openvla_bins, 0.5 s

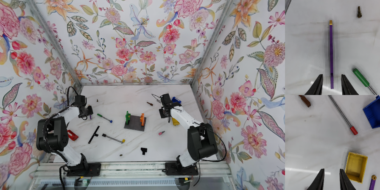R 176 140 911, 8 26 96, 97 -26 -1, 27. L -434 143 967, -14 23 96, 94 -29 20, 33. Camera 901, 0 -64 -77

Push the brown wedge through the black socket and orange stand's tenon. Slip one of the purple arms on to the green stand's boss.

102 97 144 141 98 118 71 128 128 128 127 129 127 89
